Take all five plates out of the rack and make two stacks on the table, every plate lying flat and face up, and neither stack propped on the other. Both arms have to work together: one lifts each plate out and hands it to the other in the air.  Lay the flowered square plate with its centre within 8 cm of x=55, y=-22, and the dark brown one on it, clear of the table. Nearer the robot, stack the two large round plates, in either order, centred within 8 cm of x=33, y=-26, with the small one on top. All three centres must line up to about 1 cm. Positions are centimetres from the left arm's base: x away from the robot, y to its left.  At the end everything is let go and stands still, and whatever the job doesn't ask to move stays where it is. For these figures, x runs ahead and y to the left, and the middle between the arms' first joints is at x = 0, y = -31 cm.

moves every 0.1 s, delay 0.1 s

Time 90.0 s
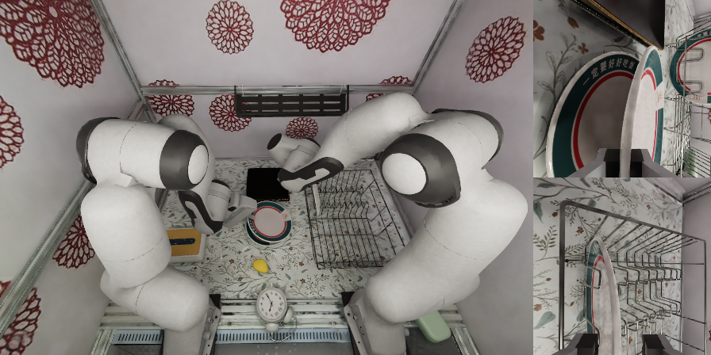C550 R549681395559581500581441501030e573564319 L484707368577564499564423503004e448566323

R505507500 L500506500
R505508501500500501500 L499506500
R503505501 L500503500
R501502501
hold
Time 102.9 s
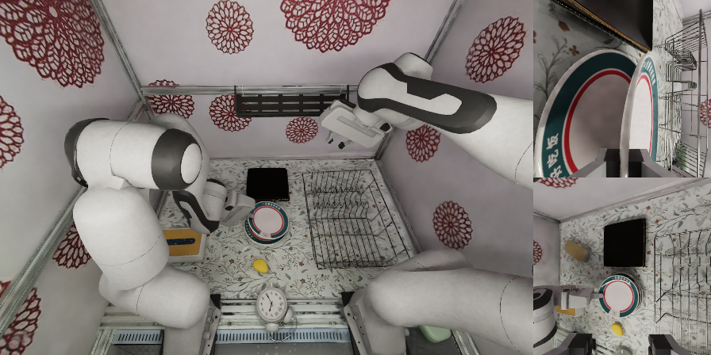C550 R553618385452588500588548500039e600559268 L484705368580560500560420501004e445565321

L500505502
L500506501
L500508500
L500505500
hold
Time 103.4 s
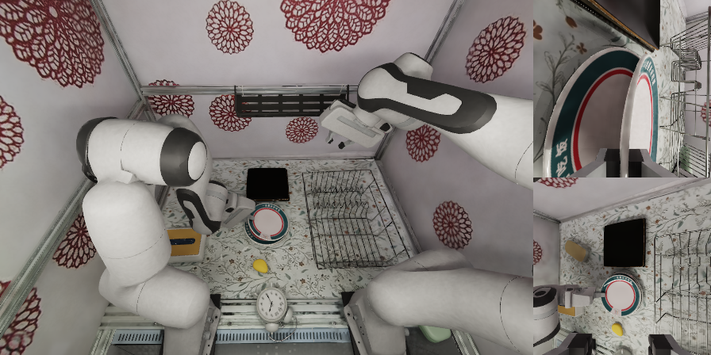C550 R553618385452588500588548500039e600559268 L484708368580560499560420501004e446567324

hold
hold
L500502500500500506518
L500503500500500513518
L502504499500500516516
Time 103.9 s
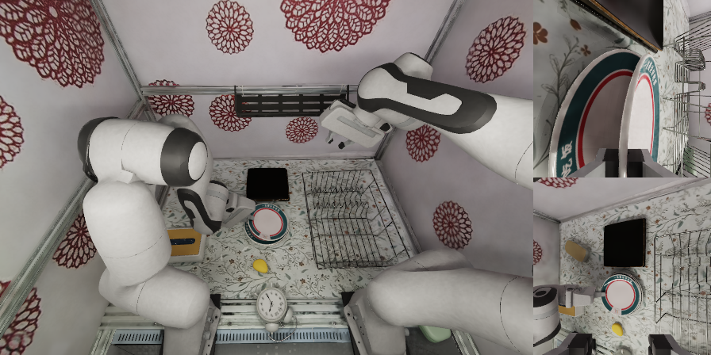C550 R553618385452588500588548500039e600559268 L483709369574567500567426501022e447567324

L502504498500500516500
L498507499500499515500
L496507500500500515500
L496505500500500511500
L496505500500500507500
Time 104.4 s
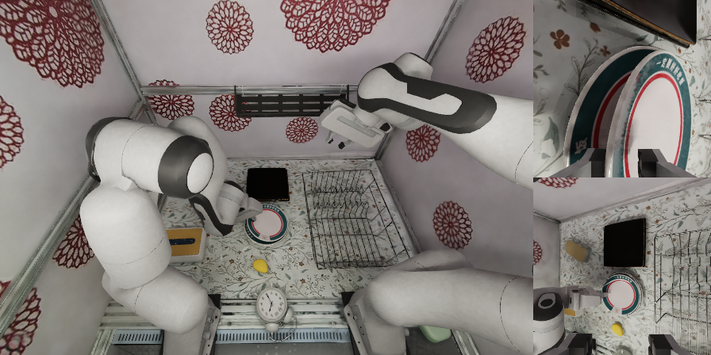C550 R553618385452588500588548500039e600559268 L483711368555583500583445501020e451565320

L495504500500500503500
L495504500
L490492500
L485480501
L480468499
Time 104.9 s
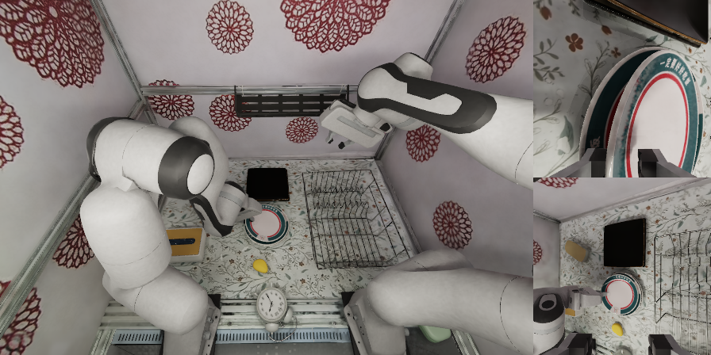C550 R553618385452588500588548500039e600559268 L479708369553585501585447501020e449564315

L480466498
L477460497
L474453498
L476456498
L481466497
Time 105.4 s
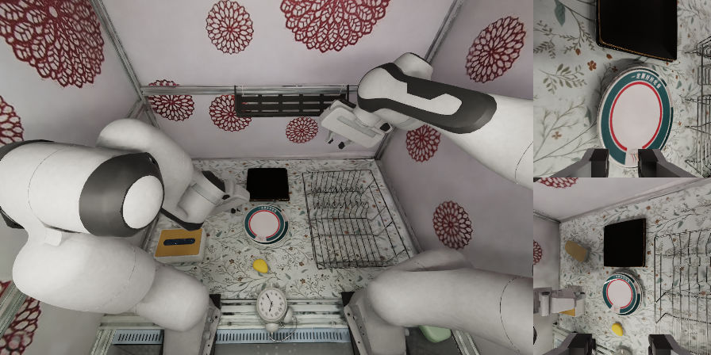C550 R553618385452588500588548500039e600559268 L467686369554584501584446501020e437557295

L491487498
L497498500
L500504499
L500503501
hold
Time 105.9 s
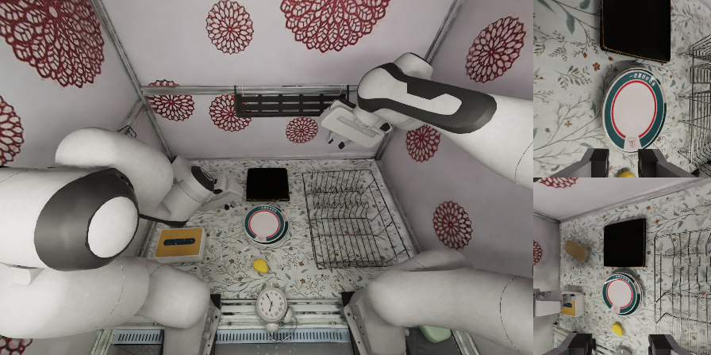C550 R553618385452588500588548500039e600559268 L465682368553585500585447501020e434556286

hold
hold
hold
hold
hold
L501506500500500504480
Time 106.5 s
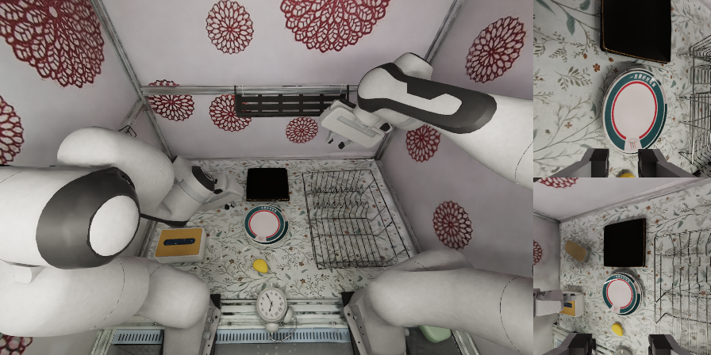C550 R553618385452588500588548500039e600559268 L465682368553585500585447501020e435556287

L502512500500500508480
L504521499499500514494
L504525499499500517500
L504527500500500518500
L504526501500500517500
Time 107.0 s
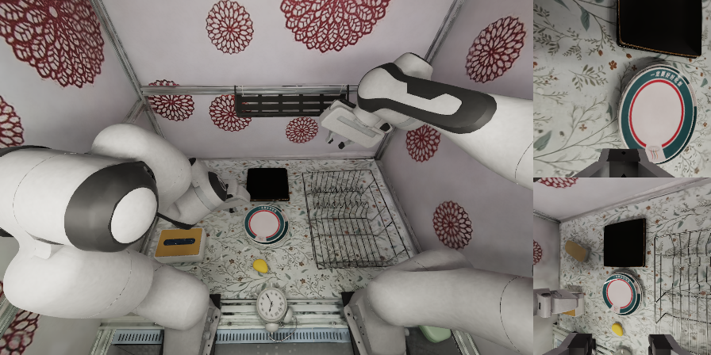C550 R553618385452588500588548500039e600559268 L467693368531595500595469501000e440557296

L503525501500500517500
L503525501499499518500
L503525501500499516500
L503523501500500513500
L501514501500500507500
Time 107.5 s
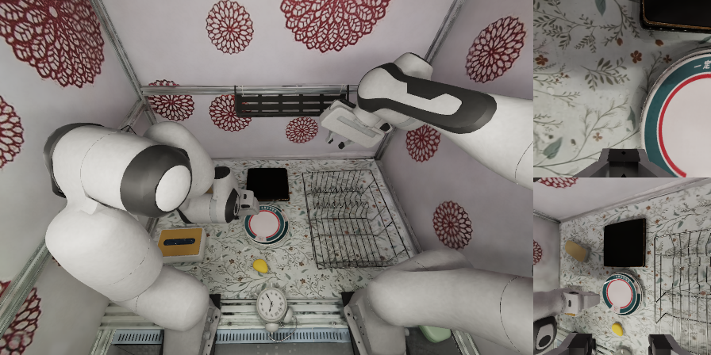C550 R553618385452588500588548500039e600559268 L468706368504600500600496501000e447561310

L501510501500500503500
L500509501500500501500
L500513500500500502500
L501508501
L501505501
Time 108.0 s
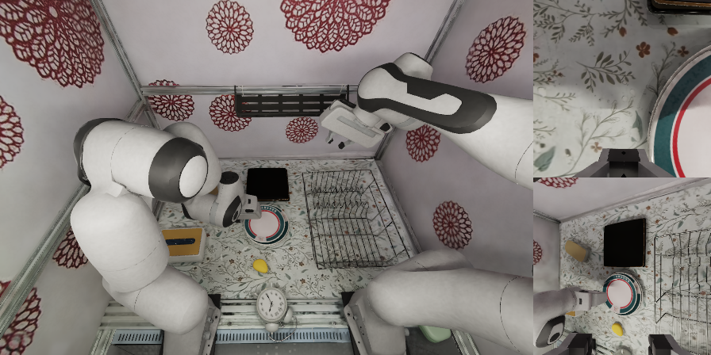C550 R553618385452588500588548500039e600559268 L469712368500600500600500501000e450564317

L500505500
L500507500
L501508500
L501507500
L501505500
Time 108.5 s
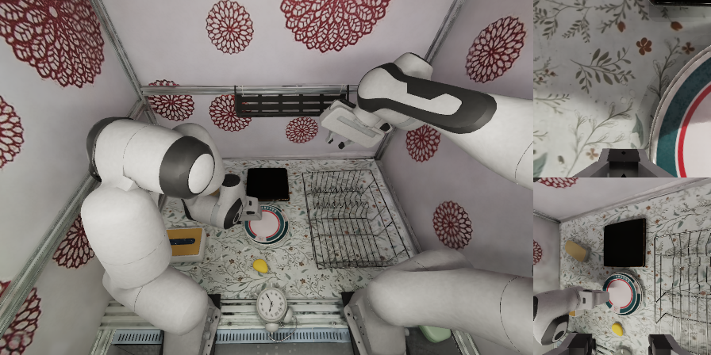C550 R553618385452588500588548500039e600559268 L469715368500600500600500501000e452566320

hold
hold
hold
hold
L502499500
L505499500
